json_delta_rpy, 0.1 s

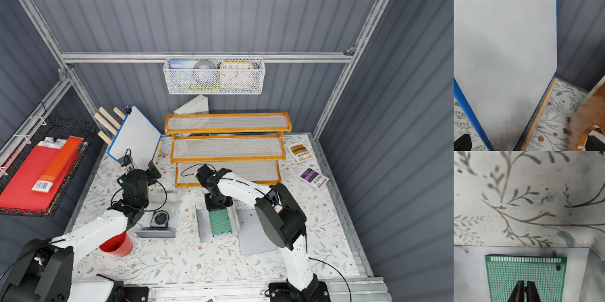R 310 -31 38, 8 4 -100, 20 -98 -2, 4. L 407 269 191, 92 29 -28, 35 -91 21, 92. Camera -79 -46 880, 63 -3 -77, -3 -100 1

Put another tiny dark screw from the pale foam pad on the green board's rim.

{"right": {"position": {"x": 0.0, "y": -0.1, "z": -1.5}, "rotation": {"roll": 0.0, "pitch": 0.1, "yaw": 0.2}, "grip": 0.00}}
